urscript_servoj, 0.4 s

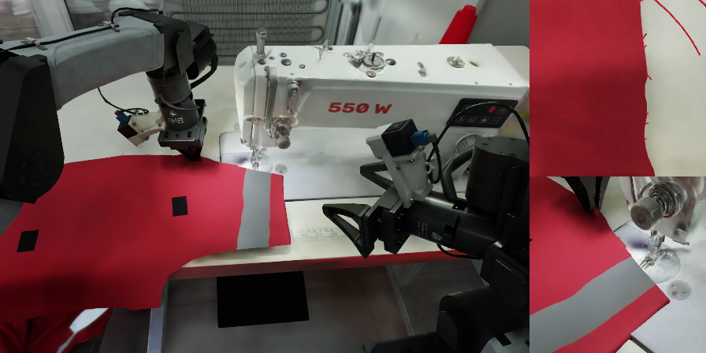R joints 4 15 12 -23 -31 -14, 201 -207 141, 72 58 -38, 62 -78 0, 92. L joints -35 148 133 -70 7 -113, 412 -1 16, 0 -15 -99, 98 -22 3, 9. Camera -81 -14 530, 63 -16 -76, -18 -98 6
servoj([0.0753, 0.2694, 0.2136, -0.4074, -0.5463, -0.2481]) # right
rq_move(0) # right
servoj([-0.6102, 2.5836, 2.3181, -1.2217, 0.1169, -1.9650]) # left
rq_move(231) # left

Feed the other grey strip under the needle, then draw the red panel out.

servoj([-0.5785, 2.6001, 2.3686, -1.1410, 0.0712, -1.9393]) # left
rq_move(255) # left
